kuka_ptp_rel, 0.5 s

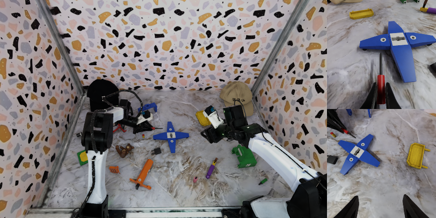R joints 18 76 58 -34 -12 -14, 328 -164 171, 53 38 -76, 59 -81 0, 63. L joints -6 134 93 -40 59 79, 436 115 35, 0 -87 -50, -100 0 0, 12. Camera -139 70 867, 65 -3 -76, -2 -100 3

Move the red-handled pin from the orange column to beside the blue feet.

R: GRIP(63.2)
L: PTP_REL {A1 -0.20, A2 1.89, A3 0.32, A4 0.52, A5 -0.21, A6 0.78}
L: GRIP(0.0)
